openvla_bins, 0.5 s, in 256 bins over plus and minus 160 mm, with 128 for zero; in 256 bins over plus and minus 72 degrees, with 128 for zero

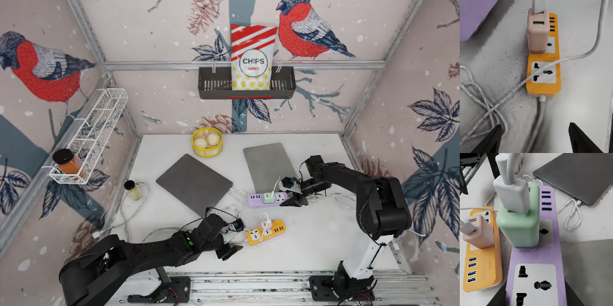R 205 184 874, -79 45 41, -10 -76 64, 48. L 20 316 807, 67 20 72, 41 71 -58, 70. Camera 875, 0 -64 -77

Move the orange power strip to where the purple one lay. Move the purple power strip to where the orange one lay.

115 129 128 128 126 125 13 97 116 99 129 128 127 202
